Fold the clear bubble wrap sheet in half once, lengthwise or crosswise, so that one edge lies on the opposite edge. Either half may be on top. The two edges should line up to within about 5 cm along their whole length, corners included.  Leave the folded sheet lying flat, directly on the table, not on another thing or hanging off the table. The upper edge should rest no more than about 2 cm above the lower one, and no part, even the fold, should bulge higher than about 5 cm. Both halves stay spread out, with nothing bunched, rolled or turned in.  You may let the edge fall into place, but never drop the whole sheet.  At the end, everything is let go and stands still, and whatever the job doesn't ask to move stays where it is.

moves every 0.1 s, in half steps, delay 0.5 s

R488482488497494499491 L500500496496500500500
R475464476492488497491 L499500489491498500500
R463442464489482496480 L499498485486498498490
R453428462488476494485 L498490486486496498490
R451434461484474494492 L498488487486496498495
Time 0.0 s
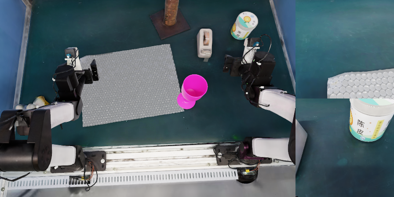C573 R586694355497554584600505501095 L435691351497546589600495506096

R450444455479474492485 L498490487483496497493
R449450449476474491485 L498494486481494498493
R449448444477474493492 L497494484481494498500
R447446441477474493484 L497494484481494498494
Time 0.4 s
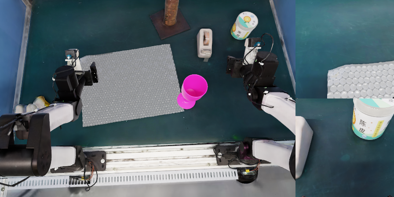C573 R584688351495556583600504504075 L435693349497551586600495506089

R447446439477474493484 L496492482481494498494
R446448437477474493492 L496490482482492500500
R447452435477474493485 L496490482482492500493
R447454430479474492485 L496490482482492500493
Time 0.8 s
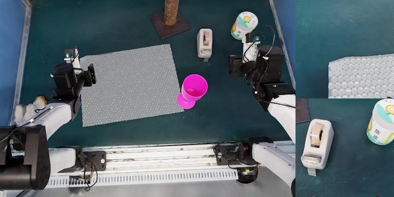C573 R577677346487561578599501515057 L435692346497559581600494508080

R447456430479474492492 L496490482482494500500
R448460427478472491490 L495490480481494498493
R448464427475470490490 L494488478479492499493
R456474437478474491494 L495488480482492500500
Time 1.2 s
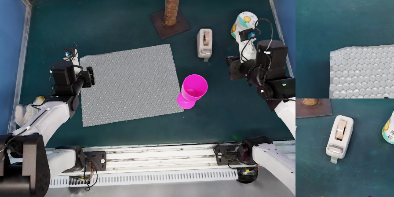C573 R569667338479568571596501528038 L435692343496566575599494510073

R456484435478476491491 L495488480482492500493
R458490436478478491492 L495488480484494499493
R458488440480478492500 L497488484485494501500
R469486453486484493500 L496486487489494501500
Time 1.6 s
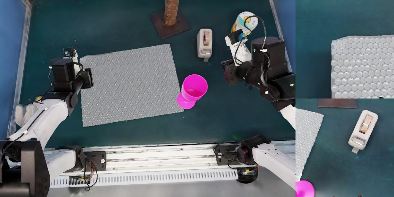C573 R559660329471574560591501542020 L435693340496574567599494512063

R477488462488490494492 L495486489491496500495
R480490467490492494492 L496486491494496501495
R483488475493494494500 L496482495496496500500
R486488480494496496500 L497482499
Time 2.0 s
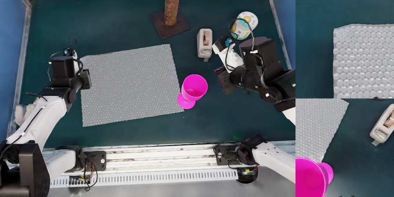C573 R551656320466581547583503556008 L434693338495580560599495515055

R490488485 L496480502498496501500
R491486486496498497500 L496482502
R490486487496496497500 L495480504
R490486487 L496482502500496500500
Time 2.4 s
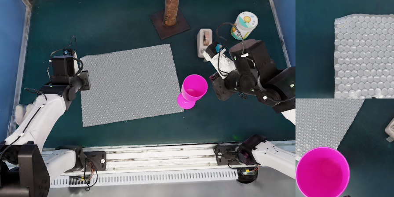C573 R546655313464585539578504562000 L434693335495584554599495516051

R493488490 L495482504
R497488493 L496480506
R499488498 L496482506
R498488501 L496484506
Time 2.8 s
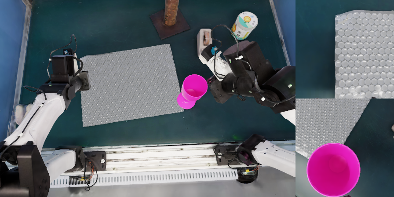C573 R544655311464586536577505564000 L434693334495585552598496517051

R498488501 L496484506
R498488501 L497488504
R500490500 L498492501
R501496502
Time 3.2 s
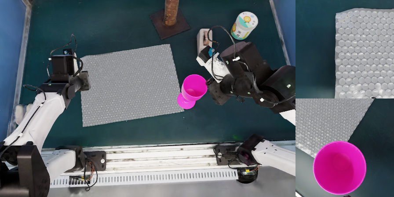C573 R543655309464587534576506565000 L434693334495586551598496517051

R502500499
hold
hold
hold
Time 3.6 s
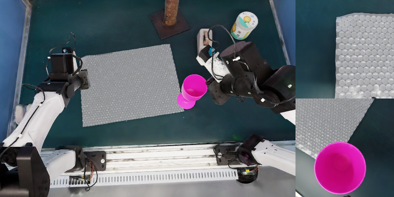C573 R543653309464587535576505565000 L434691335495585552598495518051

hold
R492516502500496500500 L496526500491502500500
R485534505 L490550498482502500500
R475560508498494501500 L490568498477504498500
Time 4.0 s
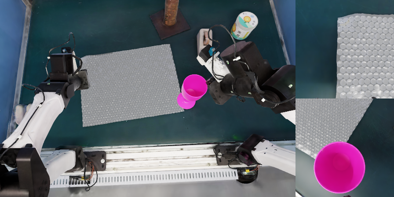C573 R543653309465587535576505565000 L434691335494585552598495518051

R472574511498492501500 L490566498477506498500
R473564513501494502500 L495546503486508498500
R473548517504494505500 L500530509495508498500
R474536519504496505500 L502524510499506498500
R478534519503496505500 L504522509
R481532516 L503524505
R490530511 L503524501
